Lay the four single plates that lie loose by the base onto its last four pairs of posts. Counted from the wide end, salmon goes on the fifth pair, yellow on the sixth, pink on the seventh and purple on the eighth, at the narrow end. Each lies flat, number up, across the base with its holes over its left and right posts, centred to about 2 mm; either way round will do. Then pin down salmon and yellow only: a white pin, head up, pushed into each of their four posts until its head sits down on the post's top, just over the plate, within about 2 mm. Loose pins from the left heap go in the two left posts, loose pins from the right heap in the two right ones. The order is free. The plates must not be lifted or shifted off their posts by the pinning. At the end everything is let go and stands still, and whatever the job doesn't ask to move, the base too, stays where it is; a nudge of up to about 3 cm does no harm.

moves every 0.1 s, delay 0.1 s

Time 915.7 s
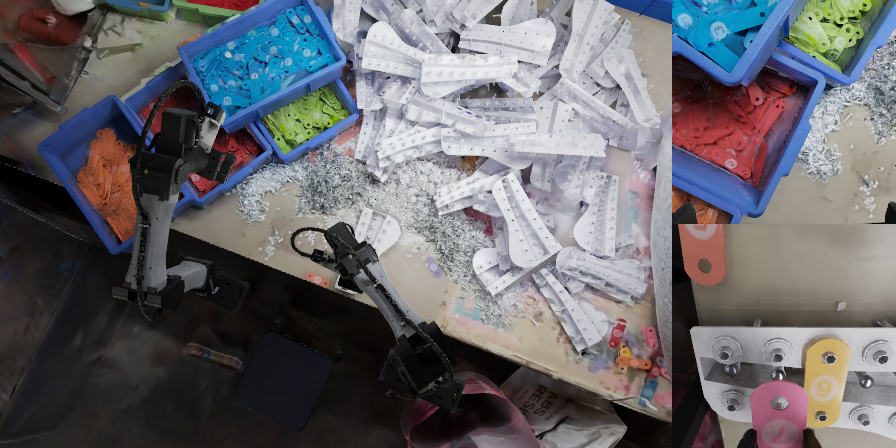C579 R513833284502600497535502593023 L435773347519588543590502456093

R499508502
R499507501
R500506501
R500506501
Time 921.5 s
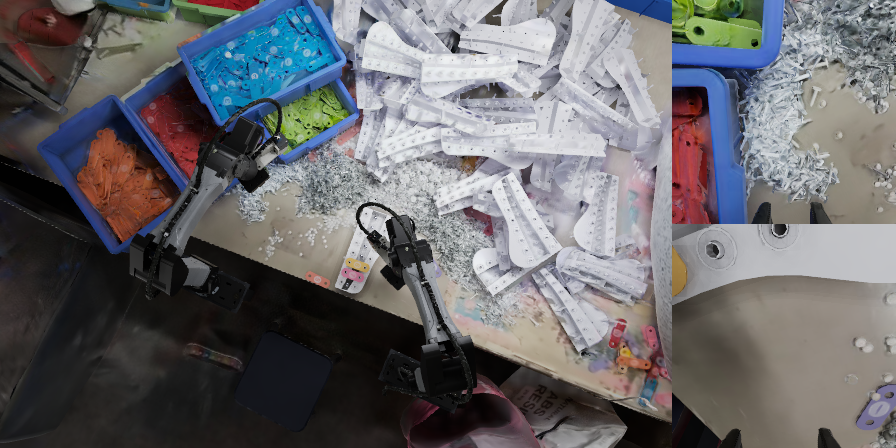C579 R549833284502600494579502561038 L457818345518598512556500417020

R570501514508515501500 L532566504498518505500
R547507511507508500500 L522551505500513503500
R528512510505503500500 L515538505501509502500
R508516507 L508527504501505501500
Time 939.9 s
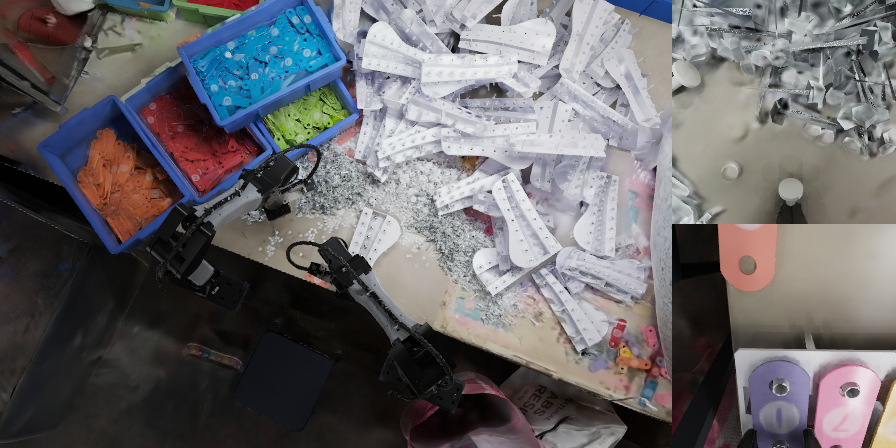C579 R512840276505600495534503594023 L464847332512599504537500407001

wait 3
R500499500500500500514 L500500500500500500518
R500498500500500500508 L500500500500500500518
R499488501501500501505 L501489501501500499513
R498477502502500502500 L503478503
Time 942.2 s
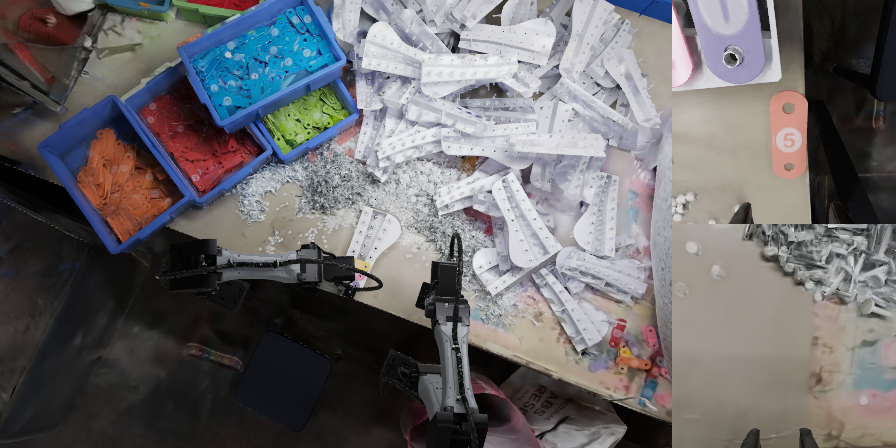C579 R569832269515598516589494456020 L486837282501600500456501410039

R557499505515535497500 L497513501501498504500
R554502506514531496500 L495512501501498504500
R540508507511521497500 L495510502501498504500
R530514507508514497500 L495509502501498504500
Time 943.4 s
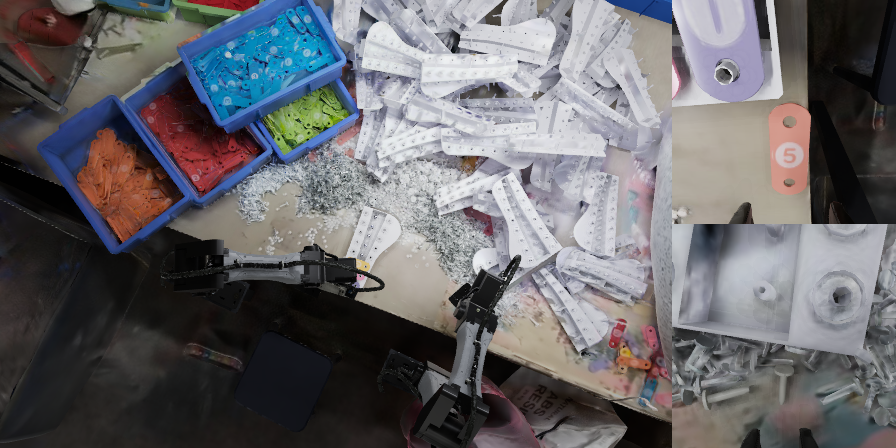C579 R589842267524595518565498424020 L486840282499600501457500410039

R504496505504501499500 L498501501
R504496505504501499500 L498501500
R504496505504501499500 L498501500
R504496505504501499500 L498501500
R504496505504501499500 L498501500
R504496505503501499500 L498501500
R503496505503501499500 L498501500
R503496504503501499500 L498501500
R503497504503501499500 L498501500
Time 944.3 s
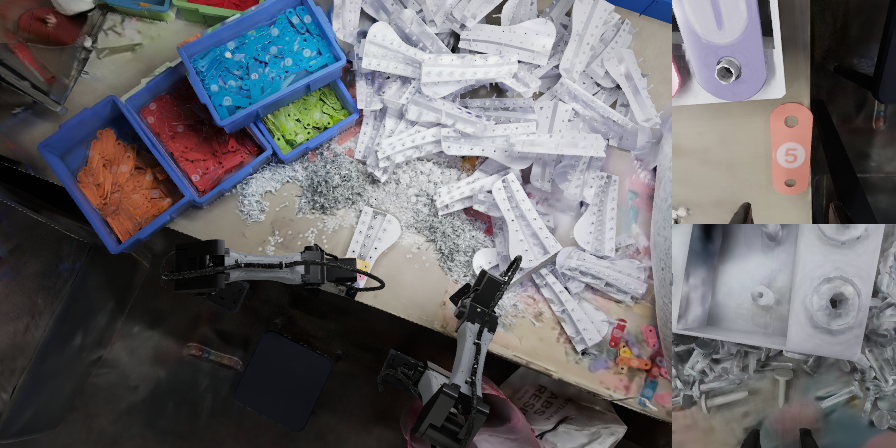C579 R589842268524595519565499424020 L486840283498600501458500409039

R503496504503501499500 L498500500
R503497504503501499500
R502497504503501499500
R502497504503501499500
R502497503
R502497503
R502497503
R502497503
R502497503
R502497503
R502496503
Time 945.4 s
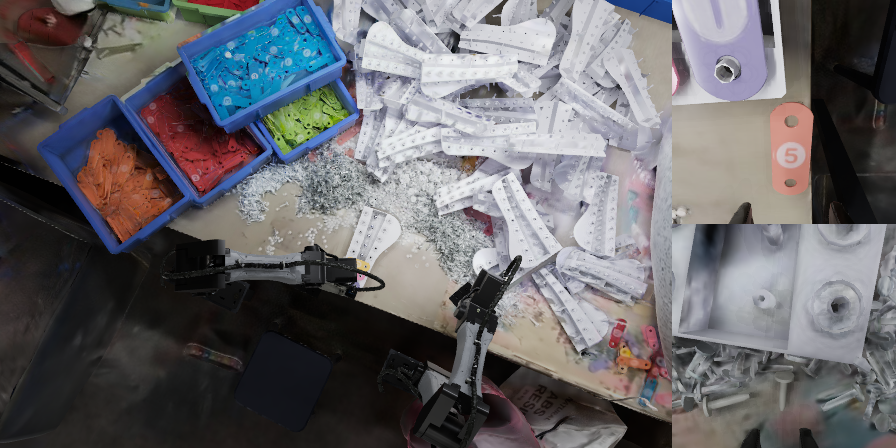C579 R589842268525595520565499424020 L486840283498600501458500409039

R502496503
R503499504503501499500
R505501506503502499500
R506502506504503499500
R506504506503503499500
R505506505503503499500
R504506504502503500500
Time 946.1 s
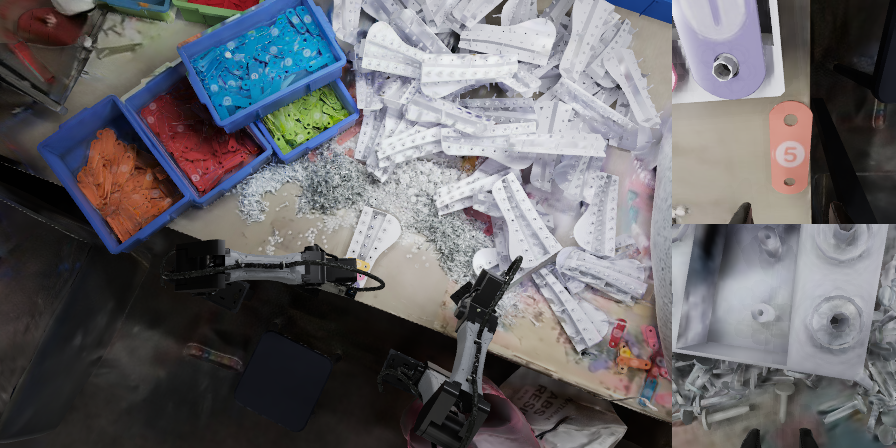C579 R590844269525594521564500423020 L486840283498600501458500409039

R505506504502503500500
R506506504502503499500
R505506504502503499500
R503505503502502500500
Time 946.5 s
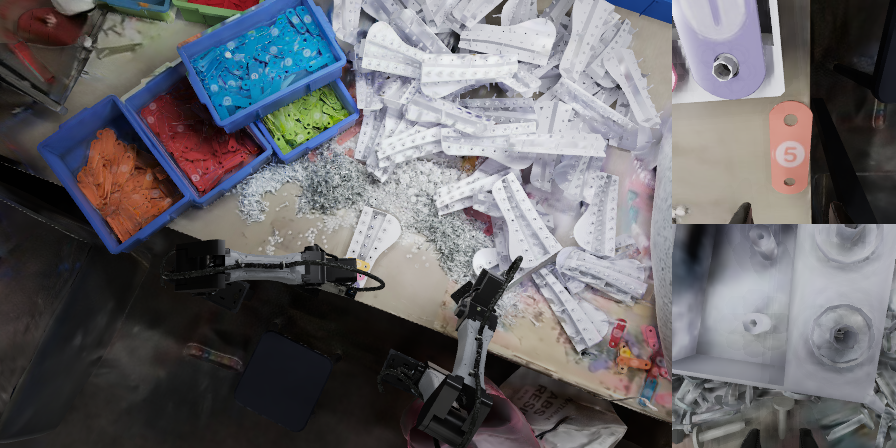C579 R591846269525595520563500422020 L486840283498600501458500409039

R503505502
R503505502
R503505502
R502505502501501500500
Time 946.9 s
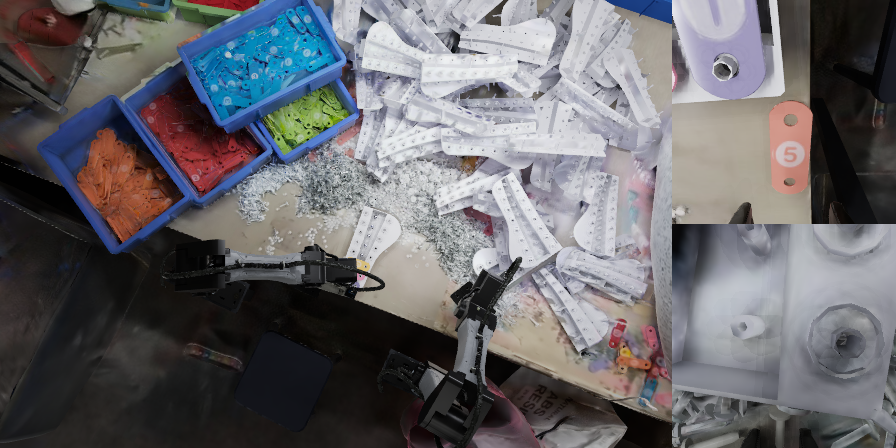C579 R591848269526594521562500422020 L486840283498600501458500409039

R501506500500501500500
R499508497499501501500
R500500500500500500500
R500500500
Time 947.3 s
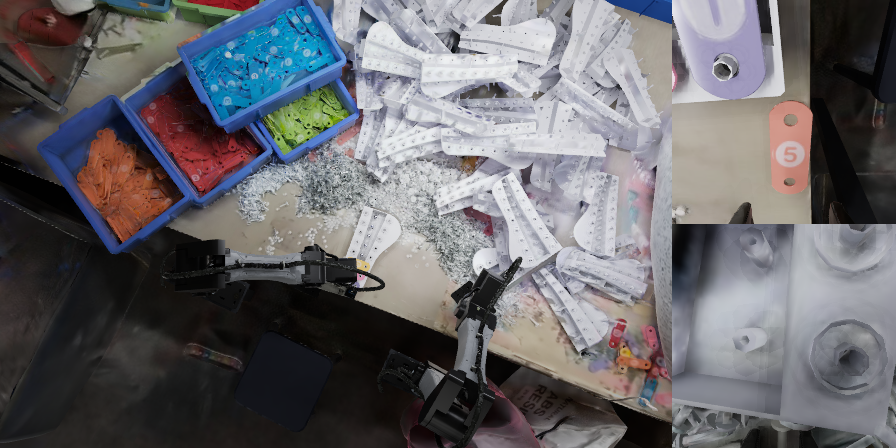C579 R592848270527594522562501422020 L486840283498600501458500409039

hold
hold
R500500500500500500479
R500500500500500500479
R500500500500500500494
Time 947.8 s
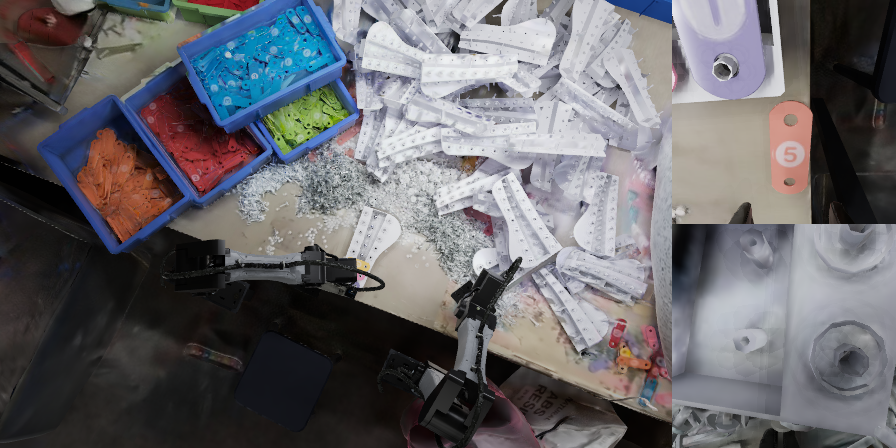C579 R592848270527594522562501422001 L486840283498600501458500409039

R500500500
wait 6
L502503499
L503505499
L504506499
L504509499500500499500
L504512499
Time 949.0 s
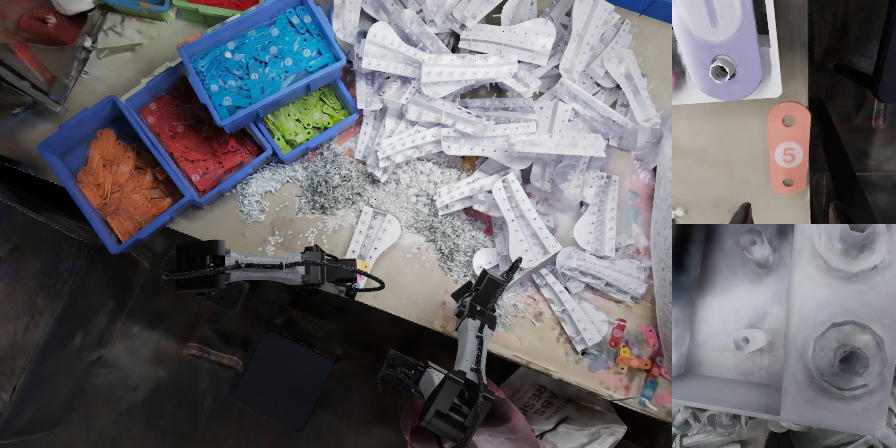C579 R592848270527594522562501422001 L486840282498600501457500410039

L504512499
L504512499
L505512498500501500500
L504511498
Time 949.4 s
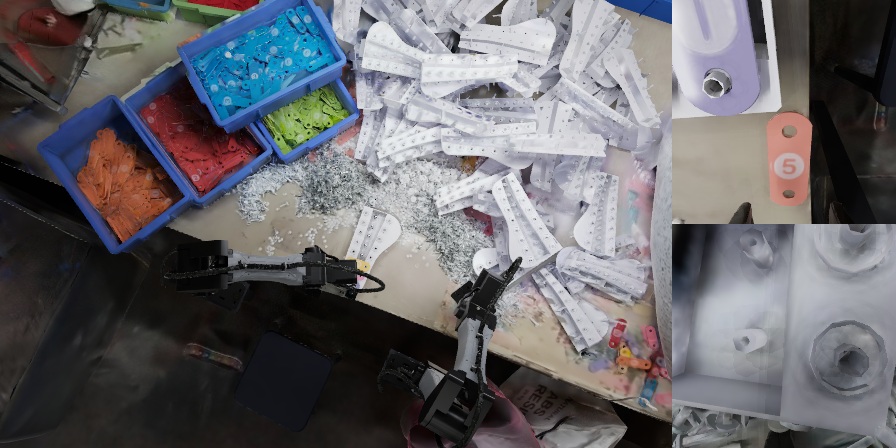C579 R592848270527594522562501422001 L487842282499600501457501410039

L503513499
L502513500
L501512500
L501511500
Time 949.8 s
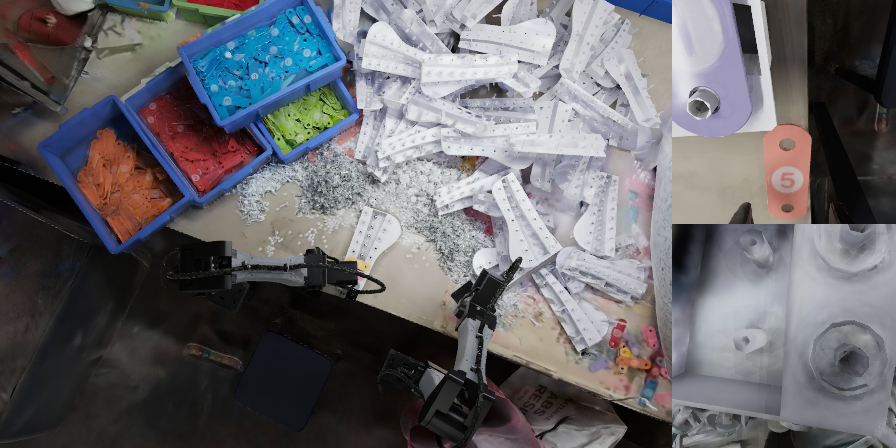C579 R592848270527594522562501422001 L487845282499600501457500410039

L501511500
L501511500
L501512500
L501512500500500501500
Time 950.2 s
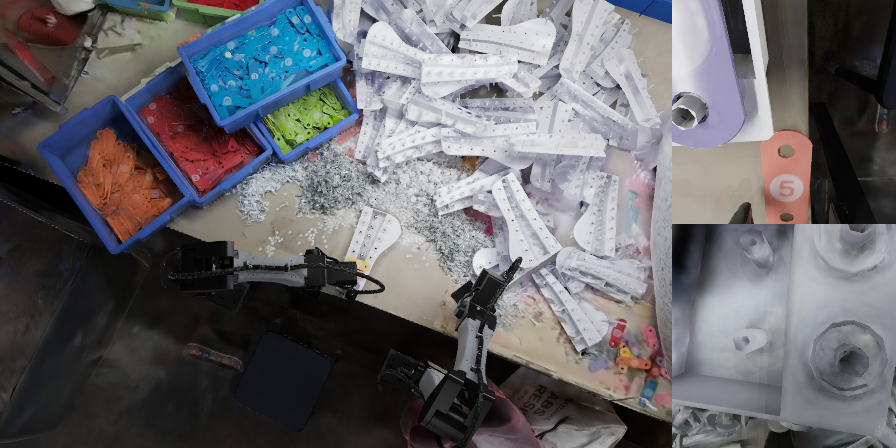C579 R592848270527594522562501422001 L486846282499600501457501410039

L500512500
L498511500500500502500
L498511500
L498511500500500503500
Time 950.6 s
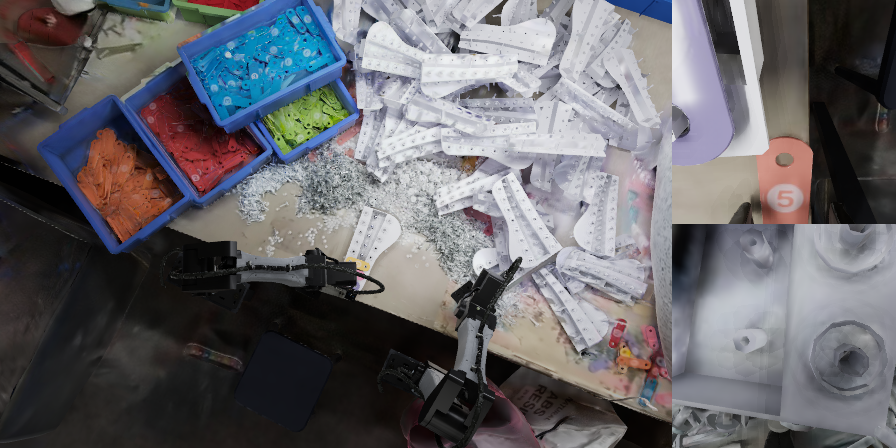C579 R592848270527594522562501422001 L486848282498600501457500410039

L497512500
L498510500
L500500500500500500500
hold
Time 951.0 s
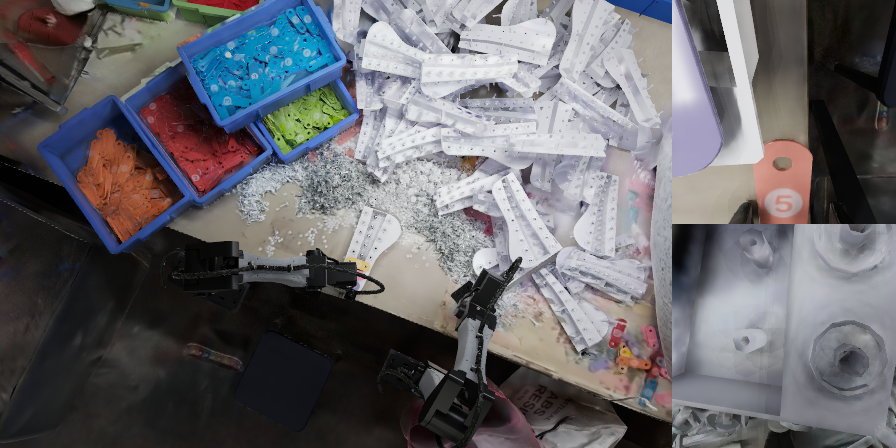C579 R592848270527594522562501422001 L486849282497600501457500410039

L500499500
hold
R501490502501500500499 L501499500500500500475
R502480503502500499499 L501499500500500499476
R494471503501494499499 L501499500500500499487
R488462506501489499499 L501499500500500500492
